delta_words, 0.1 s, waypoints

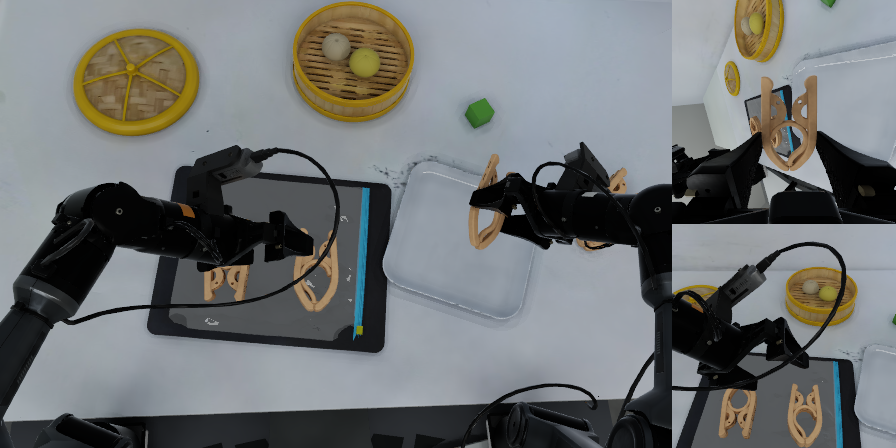R 251 723 290, -61 74 29, 71 67 -22, 68. L -41 686 219, 70 71 8, -72 69 9, 99. Camera 901, 5 94 35, 100 -5 0

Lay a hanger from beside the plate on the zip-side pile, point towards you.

R left 54 up 26 near 21 tipaway 3 ccw 4 tipleft 6 close 7 L right 13 up 34 near 21 tipaway 1 cw 2 tipright 7 open 1
